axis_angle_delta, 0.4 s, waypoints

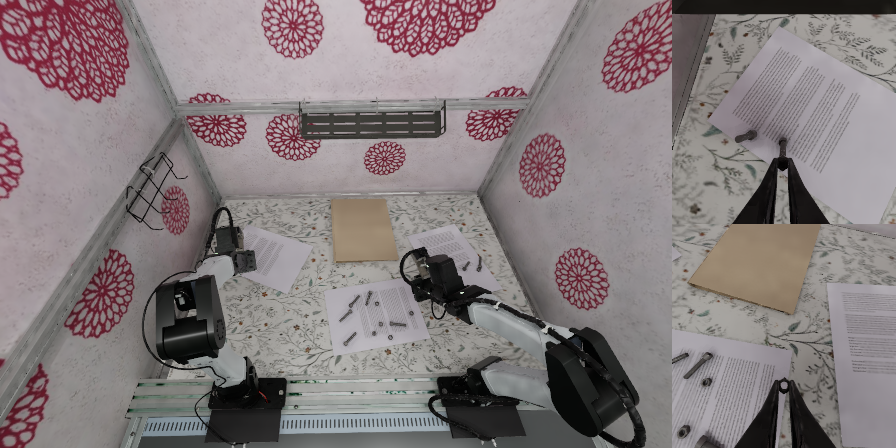R 296 -184 81, 64 21 -74, 32 -95 0, 12. L 380 378 64, 53 9 -84, 18 -98 0, 12. Camera -125 61 880, 63 0 -77, -1 -100 -1

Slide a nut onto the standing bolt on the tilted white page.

right position: 6.6 -10.2 3.2; rotation: 0.00 0.72 -0.70 21.4; gripper: 0.0
left position: 1.0 0.2 -1.0; rotation: 0.15 -0.99 -0.02 14.1; gripper: 0.0
